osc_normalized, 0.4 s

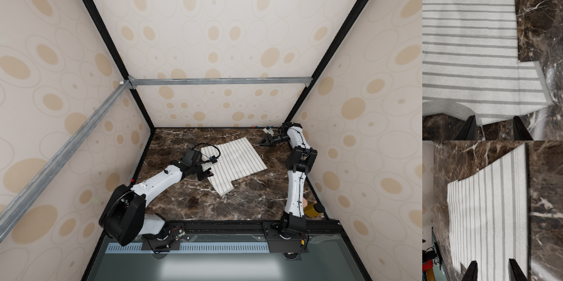R 501 -298 87, 12 79 -60, 20 -61 -77, 31. L 274 65 116, 22 -66 -72, -94 -35 3, 37. Camera -57 63 797, 64 0 -77, -1 -100 0

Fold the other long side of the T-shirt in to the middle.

[0.001, 0.000, -0.001, 0.000, 0.000, 0.000, 0.33, -0.032, -0.256, -0.113, 0.011, -0.001, -0.039, 0.19]
